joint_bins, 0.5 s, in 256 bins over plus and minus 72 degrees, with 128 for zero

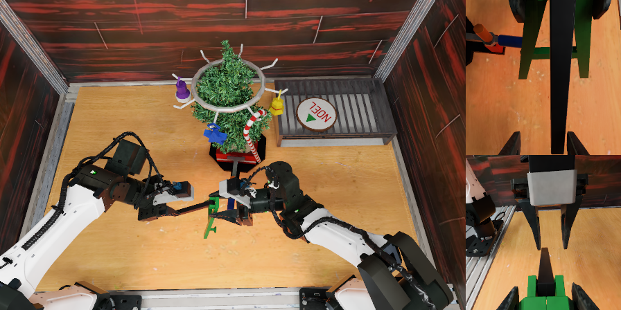R joints 38 84 34 28 -55 -16, 220 6 189, -1 98 -21, 100 0 -3, 46. L joints -23 80 61 -54 32 61, 231 104 164, 1 -58 -81, -100 -1 -1, 36. Camera -20 -46 924, 46 0 -89, -2 -100 -2

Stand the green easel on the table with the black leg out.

111 102 125 92 115 115 1 144 104 120 124 123 108 101
